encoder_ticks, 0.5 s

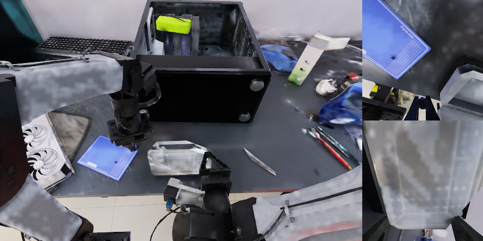R joints 88 72 13 -6 75 -25, 170 -69 85, 97 7 -24, 24 0 97, 79. L joints -24 93 66 -69 -1 -44, 233 127 86, -8 5 -100, 34 -94 -7, 10. Camera -67 10 564, 63 -3 -77, -3 -100 1
3044,2867,2200,1981,2898,1763,79,1771,3101,2800,1264,2042,1545,10

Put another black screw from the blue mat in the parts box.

3044,2867,2200,1981,2898,1763,70,1647,3217,2967,1223,2089,1599,6
